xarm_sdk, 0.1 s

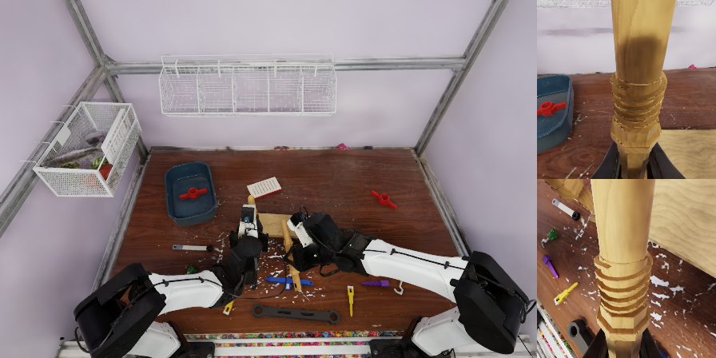R 233 -5 93, 26 59 -77, 48 -77 -42, 22. L 320 105 160, 98 -8 -19, -8 -100 0, 22. Camera -121 63 886, 63 -1 -78, -1 -100 0
right.set_servo_cartesian([232.9, -4.6, 93.0, -151.0, -28.8, 17.0])
right.set_gripper_position(210)
left.set_servo_cartesian([320.1, 105.0, 160.3, -179.2, -78.9, -5.6])
left.set_gripper_position(210)

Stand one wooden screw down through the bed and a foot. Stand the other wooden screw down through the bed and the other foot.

right.set_servo_cartesian([232.9, -4.6, 93.1, -151.0, -28.8, 17.0])
right.set_gripper_position(79)
left.set_gripper_position(82)
